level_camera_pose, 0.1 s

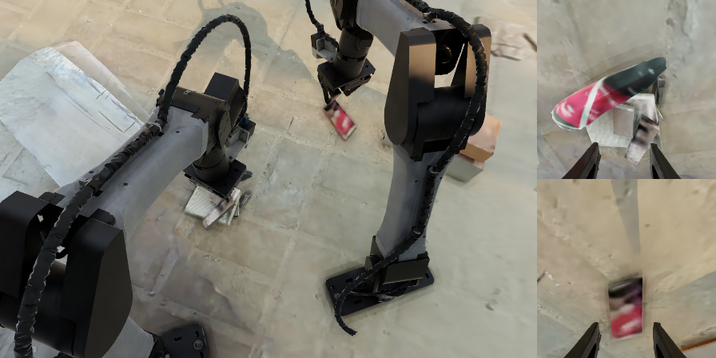R 164 642 468, -1 100 -3, 88 2 47, 47. L -85 622 243, 1 100 -1, 85 -1 -53, 45. Camera 697, 2 92 38, 100 -2 0
R541661367499600497588502547047 L479656311501600499585499447045

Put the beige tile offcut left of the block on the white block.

R541660368499600499588501547047 L479656311501600499585499447044
